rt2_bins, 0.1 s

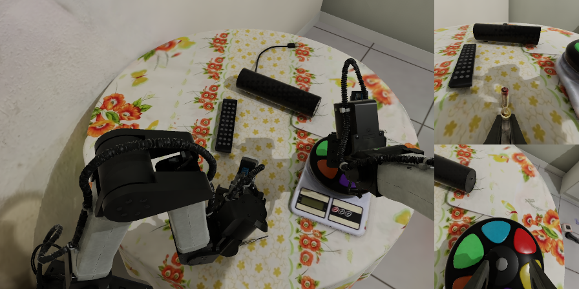R 393 -167 120, 74 -15 -66, 1 -97 23, 44. L 304 35 41, 96 -7 -28, -7 -100 -1, 9. Camera -120 -2 719, 59 15 -80, 26 -97 0

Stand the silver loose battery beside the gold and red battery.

0 128 128 128 128 128 128 136 128 128 126 128 128 128 255
